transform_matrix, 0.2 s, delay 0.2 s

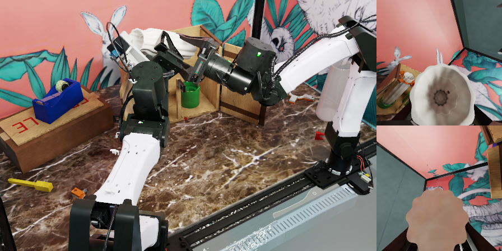R 263 73 368, 75 57 32, 4 45 -89, 57. L 248 134 397, 83 -47 31, -53 -50 68, 62. Camera -474 480 797, 67 -40 -62, -51 -86 0
right matrix: 0.657 0.036 0.753 0.263 -0.682 0.454 0.574 0.073 -0.321 -0.890 0.323 0.368; gripper: 0.057
left matrix: 0.165 -0.532 0.830 0.248 0.729 -0.501 -0.466 0.134 0.664 0.682 0.305 0.397; gripper: 0.062

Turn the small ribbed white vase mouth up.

right gripper: 0.044
left matrix: 0.159 -0.528 0.834 0.248 0.730 -0.506 -0.459 0.136 0.664 0.682 0.305 0.398; gripper: 0.042
